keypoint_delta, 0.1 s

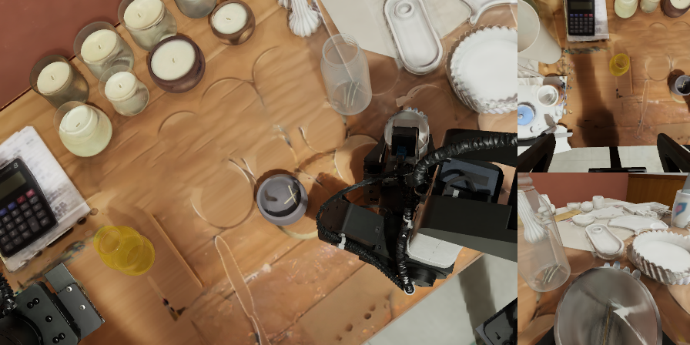R 18 873 355, 15 27 95, 99 0 -15, 57. L -361 603 88, -25 89 39, 84 0 54, 93. Camera 919, -20 92 34, 98 22 0

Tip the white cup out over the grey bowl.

R495479495540501493459495508 L500500500504500503496500498
